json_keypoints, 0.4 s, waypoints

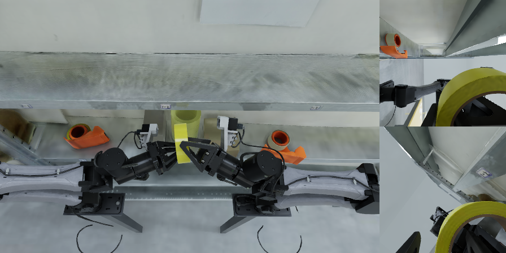R 75 -22 381, 36 88 32, 59 5 -80, 56. L 98 -12 296, 39 -92 4, 0 4 100, 19. Camera -165 -22 869, 51 -2 -86, 0 -100 2
{"right": {"points": [31.3, -126.9, 343.0, 52.4, -23.5, 411.5, 97.3, -20.0, 350.6]}, "left": {"points": [51.3, 97.8, 291.4, 98.4, -11.6, 316.0, 98.5, -13.3, 276.7]}}

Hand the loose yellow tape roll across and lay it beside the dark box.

{"right": {"points": [11.4, -168.1, 307.1, 34.6, -59.0, 365.5, 80.1, -62.6, 304.5]}, "left": {"points": [51.8, 98.8, 291.0, 99.2, -10.9, 305.8, 99.6, -11.6, 285.8]}}
